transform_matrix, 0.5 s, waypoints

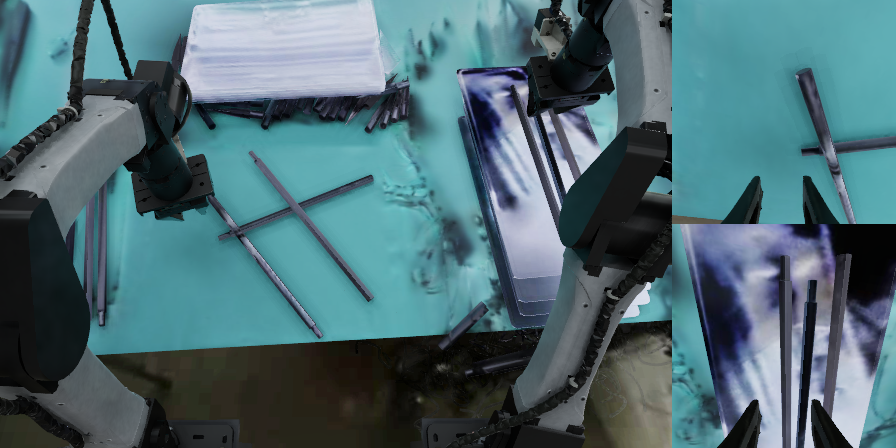R 464 -322 144, 15 -3 -99, 10 -99 5, 37. L 327 209 74, 2 -2 -100, 30 -95 3, 31. Camera 3 -1 709, 43 -1 -90, 0 -100 1
right matrix: 0.984 0.099 0.146 0.464 0.105 -0.994 -0.031 -0.322 0.142 0.046 -0.989 0.144; gripper: 0.037
left matrix: 0.954 0.298 0.018 0.327 0.298 -0.954 -0.022 0.209 0.010 0.027 -1.000 0.074; gripper: 0.031

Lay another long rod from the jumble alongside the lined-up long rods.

right matrix: 0.986 0.099 0.136 0.463 0.104 -0.994 -0.030 -0.322 0.132 0.044 -0.990 0.142; gripper: 0.038
left matrix: 0.790 0.611 0.046 0.334 0.611 -0.791 0.027 0.044 0.053 0.007 -0.999 0.082; gripper: 0.040
